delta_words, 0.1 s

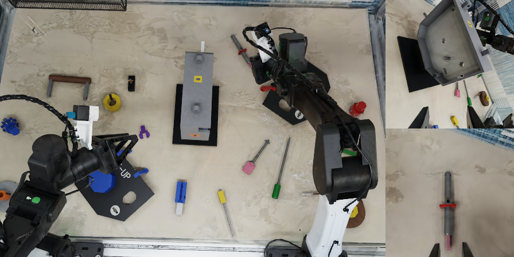R 189 937 504, -32 69 65, 90 -1 44, 23. L -139 801 228, 76 34 55, 58 -75 -33, 34. Camera 1002, 1 95 30, 100 -1 0

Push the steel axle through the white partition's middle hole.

R left 4 down 15 near 3 tipnear 2 tipright 1 close 1 L close 1
